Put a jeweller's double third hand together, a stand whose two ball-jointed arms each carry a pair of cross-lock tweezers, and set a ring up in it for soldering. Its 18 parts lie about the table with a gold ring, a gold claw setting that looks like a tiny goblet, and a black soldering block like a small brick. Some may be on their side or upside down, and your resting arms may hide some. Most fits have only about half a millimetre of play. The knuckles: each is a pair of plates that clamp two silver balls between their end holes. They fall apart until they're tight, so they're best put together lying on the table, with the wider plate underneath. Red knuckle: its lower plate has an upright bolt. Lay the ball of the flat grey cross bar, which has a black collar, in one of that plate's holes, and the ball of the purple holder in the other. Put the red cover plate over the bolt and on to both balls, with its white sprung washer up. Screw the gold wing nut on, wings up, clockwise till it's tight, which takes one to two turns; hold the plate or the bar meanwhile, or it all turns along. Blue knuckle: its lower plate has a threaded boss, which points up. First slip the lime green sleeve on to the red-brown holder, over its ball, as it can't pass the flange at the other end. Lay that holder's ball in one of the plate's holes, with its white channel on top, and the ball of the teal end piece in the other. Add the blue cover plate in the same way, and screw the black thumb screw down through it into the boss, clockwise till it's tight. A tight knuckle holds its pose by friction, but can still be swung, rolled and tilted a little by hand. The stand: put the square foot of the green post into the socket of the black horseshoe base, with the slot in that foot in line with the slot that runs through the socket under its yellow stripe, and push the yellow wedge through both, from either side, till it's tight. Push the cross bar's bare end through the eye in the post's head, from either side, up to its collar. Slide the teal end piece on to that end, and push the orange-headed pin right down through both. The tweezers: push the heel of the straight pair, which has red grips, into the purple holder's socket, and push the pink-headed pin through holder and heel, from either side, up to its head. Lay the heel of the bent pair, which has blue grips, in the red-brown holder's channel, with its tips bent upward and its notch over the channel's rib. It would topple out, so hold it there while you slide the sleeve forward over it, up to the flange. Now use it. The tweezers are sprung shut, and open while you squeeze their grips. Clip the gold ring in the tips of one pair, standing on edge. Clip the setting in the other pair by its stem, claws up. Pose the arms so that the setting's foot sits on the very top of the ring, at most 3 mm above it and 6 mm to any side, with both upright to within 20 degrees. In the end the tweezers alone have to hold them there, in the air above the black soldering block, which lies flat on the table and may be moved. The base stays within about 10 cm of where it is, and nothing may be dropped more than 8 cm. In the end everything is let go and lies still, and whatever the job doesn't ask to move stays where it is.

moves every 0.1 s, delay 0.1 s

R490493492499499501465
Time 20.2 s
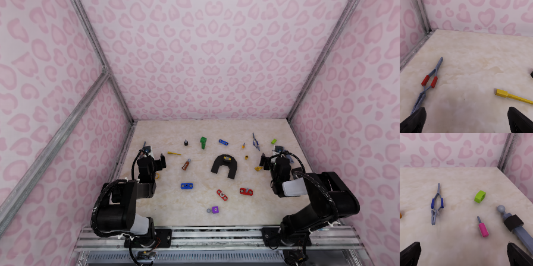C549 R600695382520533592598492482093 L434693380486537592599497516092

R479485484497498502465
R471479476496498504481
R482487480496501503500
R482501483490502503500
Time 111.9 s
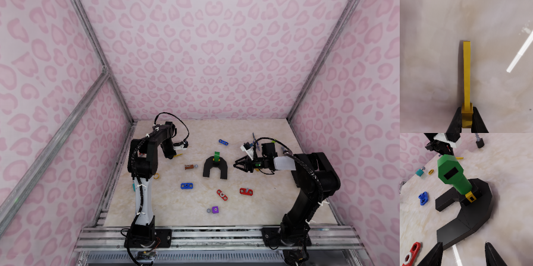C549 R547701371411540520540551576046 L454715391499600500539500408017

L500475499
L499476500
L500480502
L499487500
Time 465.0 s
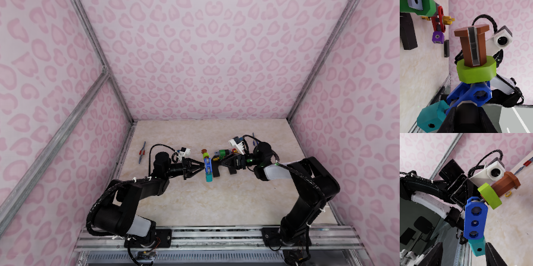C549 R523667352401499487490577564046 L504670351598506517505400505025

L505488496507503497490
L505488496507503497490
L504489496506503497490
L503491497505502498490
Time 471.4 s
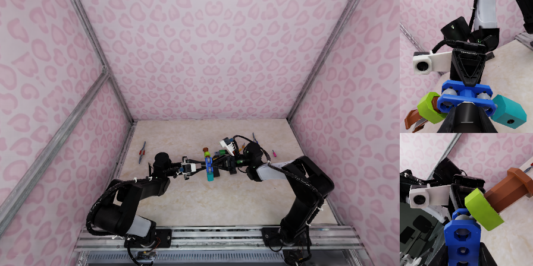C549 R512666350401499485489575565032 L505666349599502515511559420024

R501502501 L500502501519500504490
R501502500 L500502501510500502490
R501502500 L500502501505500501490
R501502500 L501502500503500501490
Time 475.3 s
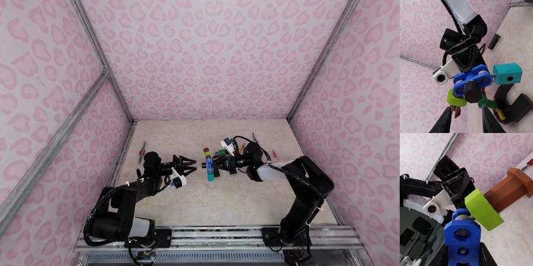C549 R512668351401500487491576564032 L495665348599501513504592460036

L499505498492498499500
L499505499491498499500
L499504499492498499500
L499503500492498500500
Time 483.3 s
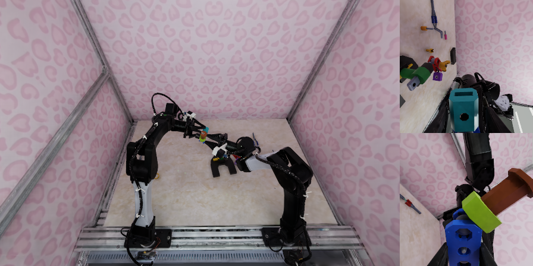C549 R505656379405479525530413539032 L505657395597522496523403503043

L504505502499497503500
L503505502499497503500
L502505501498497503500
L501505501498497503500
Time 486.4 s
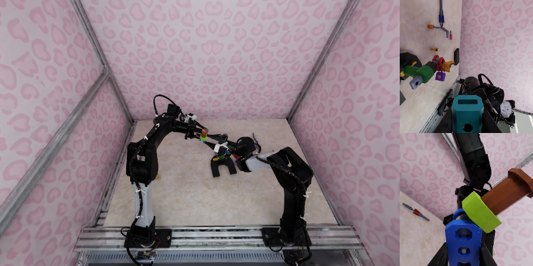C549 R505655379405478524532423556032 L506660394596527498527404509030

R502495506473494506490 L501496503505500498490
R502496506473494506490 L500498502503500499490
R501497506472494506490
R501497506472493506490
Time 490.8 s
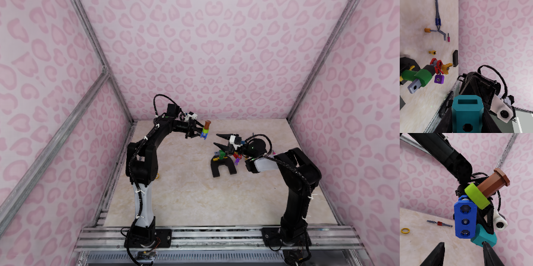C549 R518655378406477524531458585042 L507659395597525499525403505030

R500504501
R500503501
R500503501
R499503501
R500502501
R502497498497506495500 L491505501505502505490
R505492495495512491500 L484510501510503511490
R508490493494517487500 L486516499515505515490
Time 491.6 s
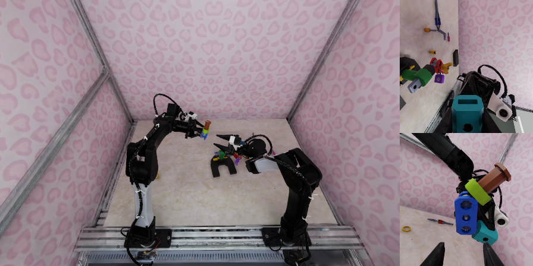C549 R519656378405480526532459586042 L507657395597526498526403501030

R510489495495520486500 L491530495514506519490
R509505499492521484500 L494541493512507521490
R510521502489522483500 L497543493512508522490
R511528502488523482500 L499541492513509522490
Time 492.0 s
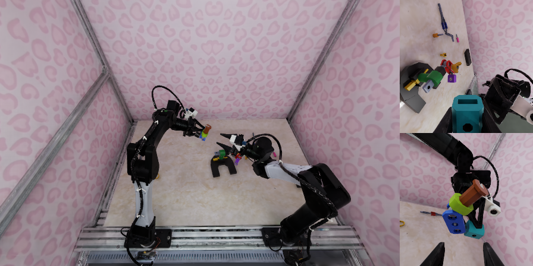C549 R521649374409490541541457580042 L505659394592538498537409481030

R513528500489523482500 L501538491514511522490
R514527499490523482500 L499535491515512522490
R516528498491524482500 L498534493515512522490
R517533498491524482500 L496535493514513522490
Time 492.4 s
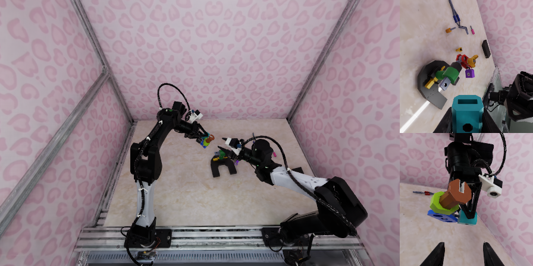C549 R524655372419509558550457575042 L507665390584554496548421461030

R519536497491524482500 L495535493513513522490
R519541498492523483500 L495534493512514521490
R520544498493523484500 L494534493511513520490
R517535499496518488500 L493530495508510517490
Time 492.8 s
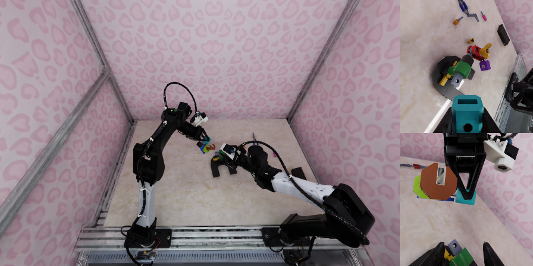C549 R527667370435528571556455569042 L509669388574567496553437443030

R515534501498515491500 L492528496507510516490
R512535502499513493500 L491528496506510516490
R509539501499512494500 L491527495506510516490
R505538501500510497500 L492527495507511516490
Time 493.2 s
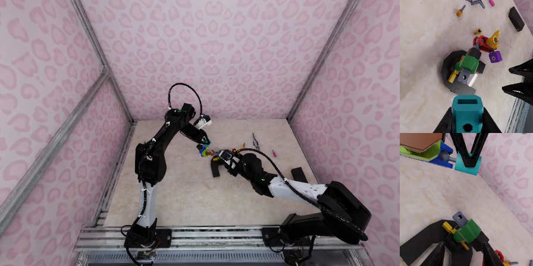C549 R531681368450540577559451564042 L509673386567575496552450431030

R502532504502508500500 L493526495507511516490
R501529505503507503500 L492526495506511517490
R498512506505505505500 L491528494507513518490
R496495506506503506500 L491529494509514520490
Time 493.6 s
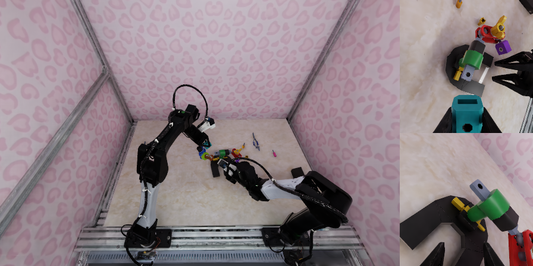C549 R534698367458547578559449563042 L510676384559581497548462421030

R493482506507502508500 L490530495510516521490
R494483505505502507500 L490531495510517522490
R495487503503502505500 L488533495510517522490
R496490502502501504500 L487534496510517523490
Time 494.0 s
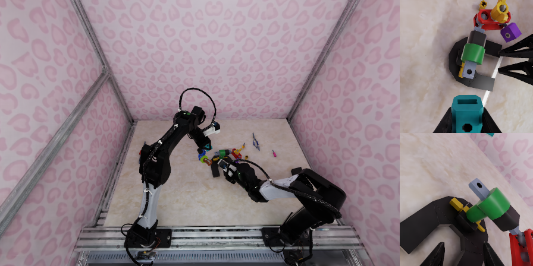C549 R533698368458543580561448560042 L511679383548588500538479410030

R496491502502501504500 L488538496509517523490
R497492502502501503500 L489537498509516522490
R498494502 L489534500508513519490
R499496501 L490530502505508515490
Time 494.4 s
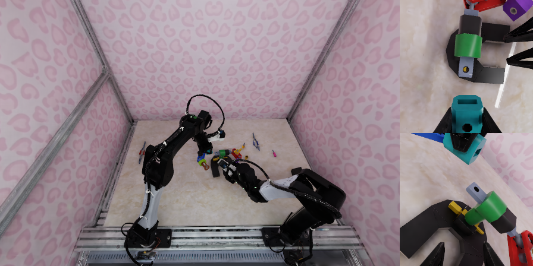C549 R533696368457541581563449559042 L512685380535594503524494403030

R499497501 L492526504503505512490
R499497501 L494522505501503510490
R499498501 L496523504500502510490
R499498501 L497523503499501509490
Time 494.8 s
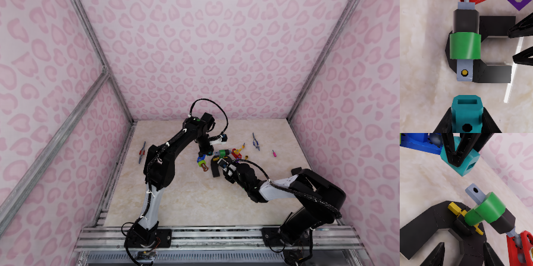C549 R533696368458541581563449559042 L513688381530595505519499402030

R499498501 L498520504500501509490
R499498501 L497516505501500508490
L495514505501500507490
L493514505500499507490
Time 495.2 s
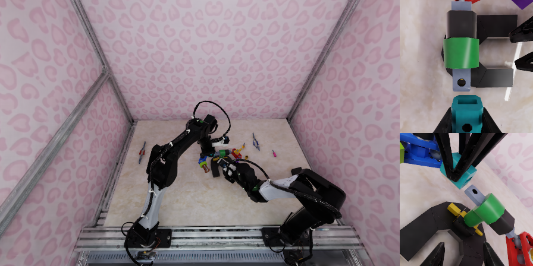C549 R532696368457540581563449558042 L515691380529596504517499401030

L491514504500499507490
L490514504499499507490
L490514503499499507490
L490514503499499507490
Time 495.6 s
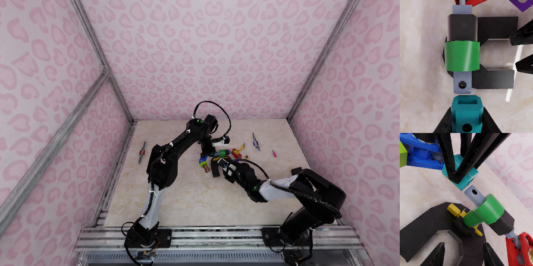C549 R532696368457540581563449558042 L515691381529596505517500401030

L491512502499499507490
L493507501499500505490
L495502500500500503490
L497499499
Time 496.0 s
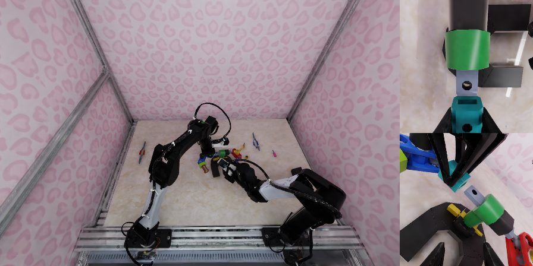C549 R532695368457540581563449558042 L514694382523597505518501402030

L498499499
L499499498
L499498498
L500499499
L500498499
L500498499
L500498499
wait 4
L501498500
L503497500499500501490
L506497500
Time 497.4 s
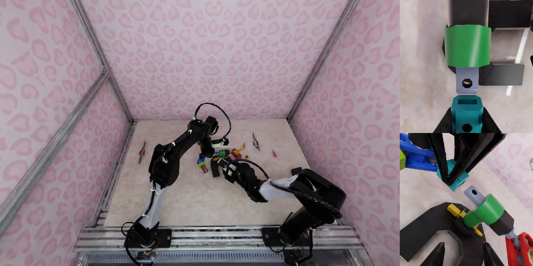C549 R532695368457540581563449558042 L513695382522597505517501402030

L509498502
L509504502
L508509501
L508512501497499501490
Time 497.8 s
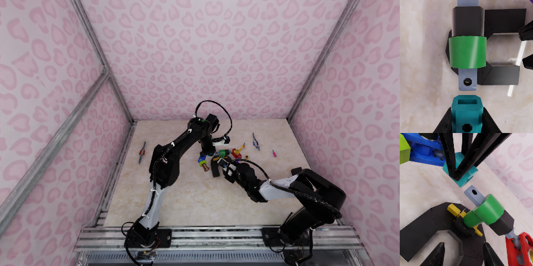C549 R532695368457540581563449558042 L514691382523597506516502401030

L509511502
L510510502
L509510502
L507509501
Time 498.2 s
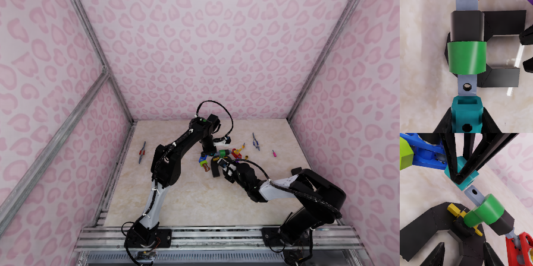C549 R532696368457540581563449558042 L516691382523597505516502401030

L505510501
L505510501
L506510501
L506510501
L505509501
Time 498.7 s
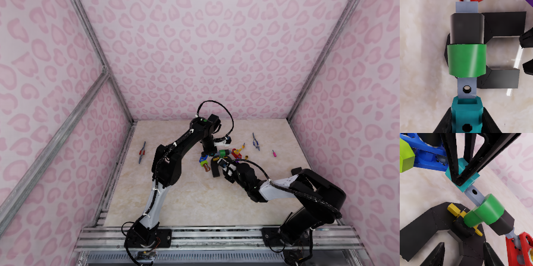C549 R532696368457540581563449558042 L516692382522597504517501401030

L505505501
L504501501
L503499502
hold
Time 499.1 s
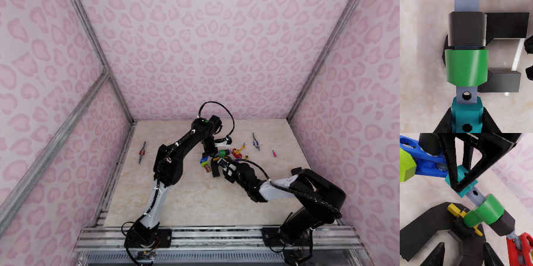C549 R532696368457540581563449558042 L517694382522598504518500402030

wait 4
L501500500
L503500500501499499490
L505500501
L506500501501499498490
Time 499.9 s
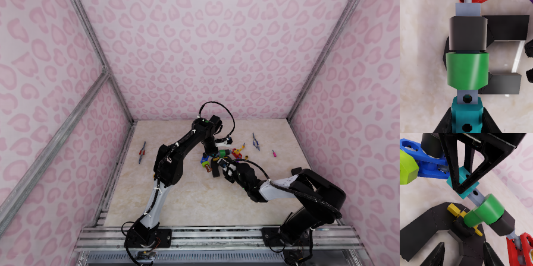C549 R532696368457540581563449558042 L518694382522597504518500402030

L508500501
L510500501501501499490
L509500501
L508500501500501501490
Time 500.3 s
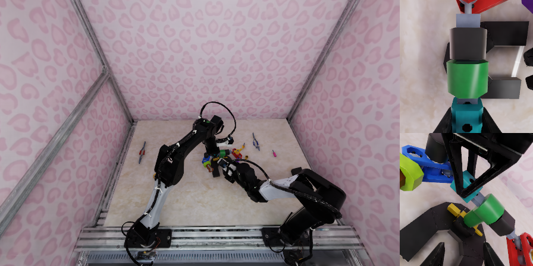C549 R532696368457540581563449558042 L520694383524597505518501402030

L506500501499500503490
L505500500499500503490
L500500500499499502490
L497500500500498501490
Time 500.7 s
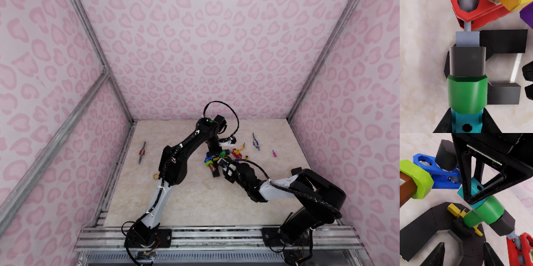C549 R532696368457540581563449558042 L523694384523597504517500401030

L498500500
L498500500
L498500500
L498500500
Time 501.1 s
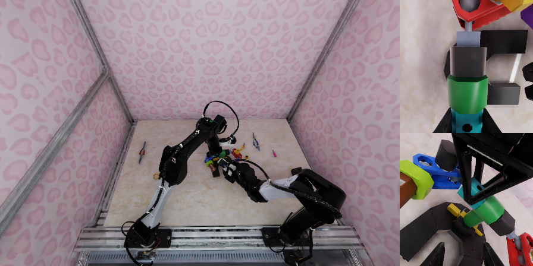C549 R532696368457540581563449558042 L523694383523597504518500402030

L498500500
L498500500
L498500500
L498500500
L498500500
L498500500
L498499500
L498499500
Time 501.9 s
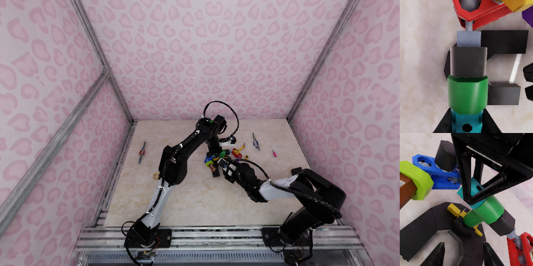C549 R532696368457540581563449558042 L523694383523597504518500402030

hold
L500500499
L502500498500501500490
L502500498
L502500498
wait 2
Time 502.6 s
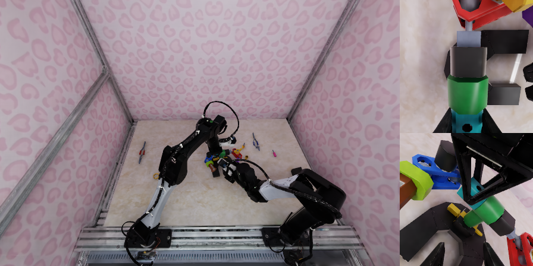C549 R532696368457540581563449558042 L523694383522597505518501402030

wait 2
R510493491500502503500
R520486482499503507500
R523486478499504508500
R527491481496507511500
R530498486493509513500
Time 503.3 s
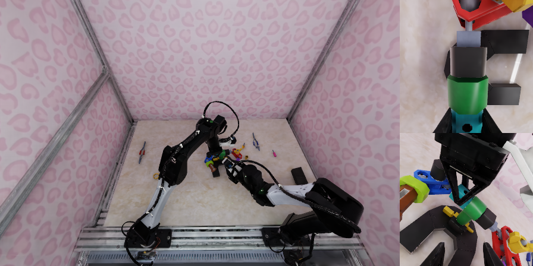C549 R536687364456534583568452555042 L523694383522597505518501402030

R533502491492511516500
R533501496492512518500
R527502500492511519527
R524501503492510520527
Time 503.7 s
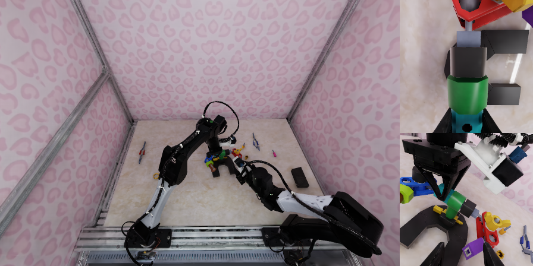C549 R546683363460528587580465548048 L523694383522597505518501402030

R521502507492510521515
R519502510493509521500
R511504507495506516500
R505506509496503513500
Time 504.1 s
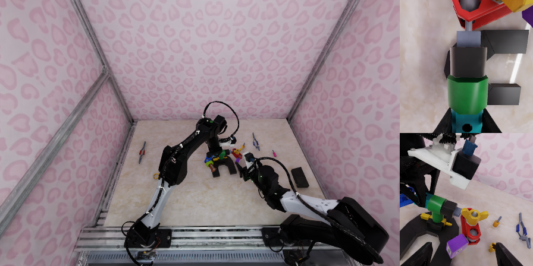C549 R553681366466525591590482539068 L523694383522597505518501402030

R500509510496502509500
R499508511497502508500
R498502512499502508500
R497496512501501508500
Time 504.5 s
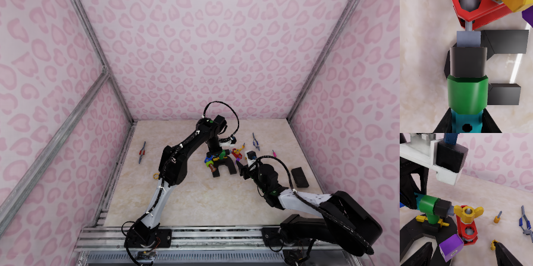C549 R555684369467527590593490537068 L523694383522597505518501402030

R498495513501501507500
R498496512501501507500
R497498511500501506500
R497499509500501505500
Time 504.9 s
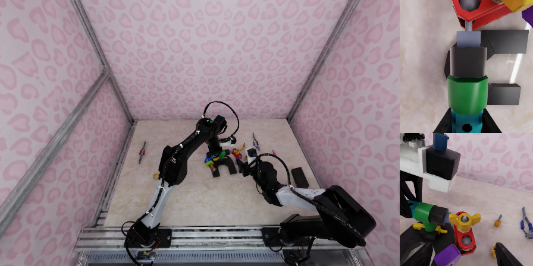C549 R555683372467525591593494535068 L523694383522597505518501402030

R498499506500501504500
R499499504500500504500
R499500503500500503500
R499501502
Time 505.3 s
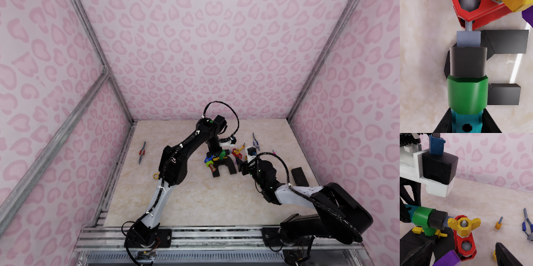C549 R554683373467524591594496535068 L523694383522597505518501402030

R499501502
R499501502
R499501501
hold
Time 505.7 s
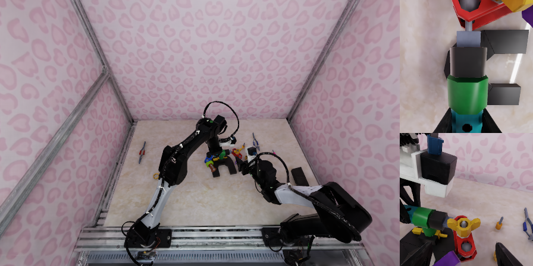C549 R554683374467524591594497535068 L523694383522597505518501402030

hold
hold
hold
hold
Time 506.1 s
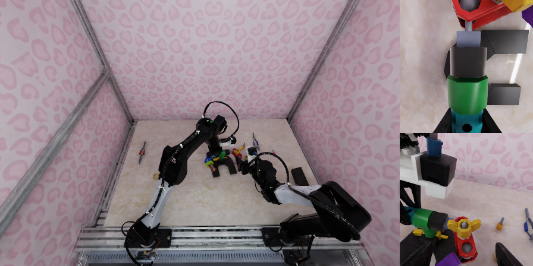C549 R554683374467523591594498535068 L523694383522597505518501402030

hold
R497503508
R494505515
R494505518
R495502516
R496499512
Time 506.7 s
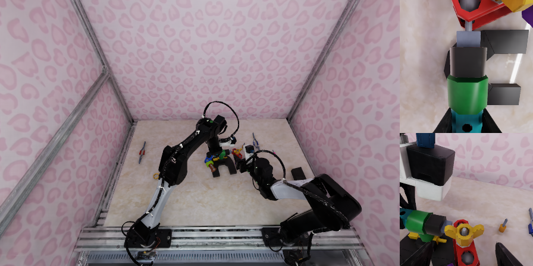C549 R552685378467525591594498534068 L523694383522597505518501402030

R496498510
R496500509
R497501509
R498501509
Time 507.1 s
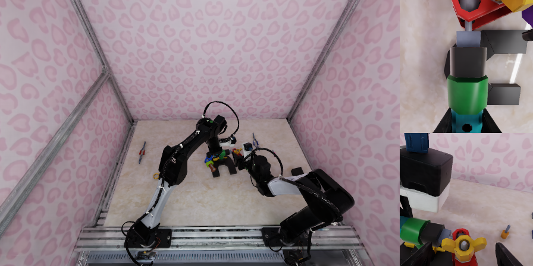C549 R551685382467524591594498535068 L523694383522597505518501402030

R499501506
R499500504
R499501503
R499501502
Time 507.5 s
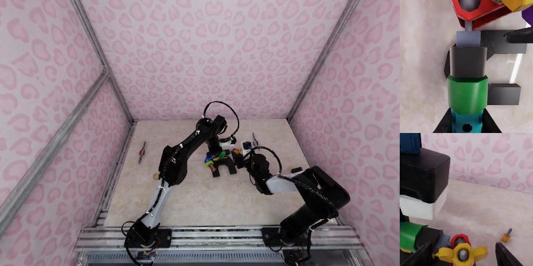C549 R550685384467523591594499534068 L523694383522597505518501402030

hold
hold
hold
R500501500500499500460
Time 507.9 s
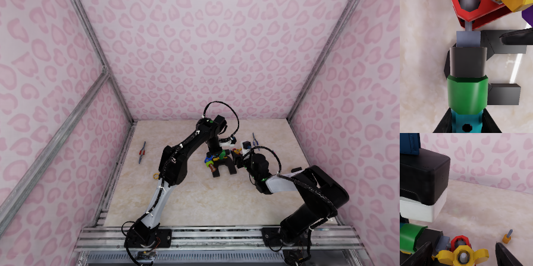C549 R550685384467523591594499535068 L523694383522597505518501402030

R501501500500499500460
R501501500500500499460
R500501500500500499460
R500501500500500499460
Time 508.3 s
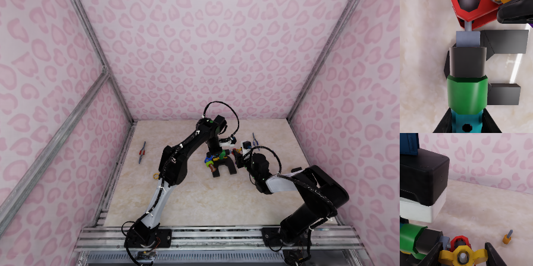C549 R550685384466523591594499535045 L523694383522597505518501402030

R500501500500500500460
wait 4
R497501498500499500490 L502499500500499496490
R494500497500498500490 L503497500500499493490
R494500497 L503497500500499492490
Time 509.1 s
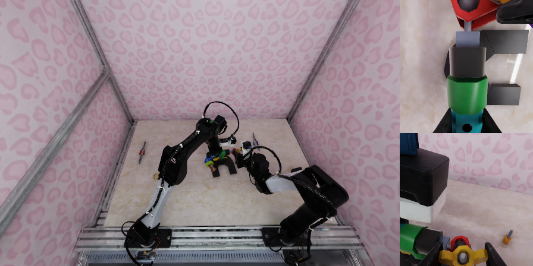C549 R550685384466523591594499535045 L523694383523597506518501402030

R493500497499497501490 L504497500499499494490
R491500496499496502490 L503497500499499495490
R491501496499496502490 L504497500499501496490
R491500496499496502490 L504497501499502496490
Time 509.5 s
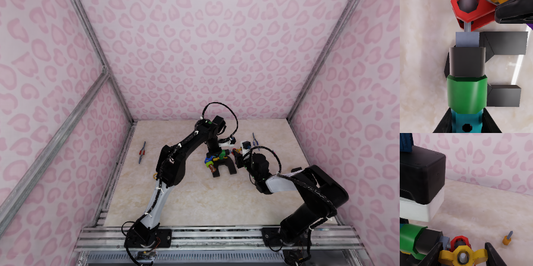C549 R550685384466523591593498535045 L523694383525597506518502402030

R491500496499496502490 L504497501499502496490
R491500496499496502490 L504497501499502496490
R491500496499497502490 L504497500498502500490
R492500496499497502490 L505497499498502503490
